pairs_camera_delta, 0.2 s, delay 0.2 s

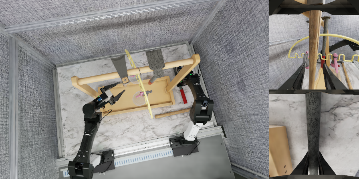R 351 -54 1184, -4 8 100, 98 -21 5, 22. L -73 -12 779, 81 -58 -8, 57 82 -4, 47. Camera 1168, 0 -23 -97

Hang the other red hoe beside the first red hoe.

R: position x=+22 y=-16 z=-138 rotation rx=+11.9 ry=+7.0 rz=+6.4 grip=-22 | L: position x=+4 y=+64 z=-8 rotation rx=-9.9 ry=+3.3 rz=+1.2 grip=+1
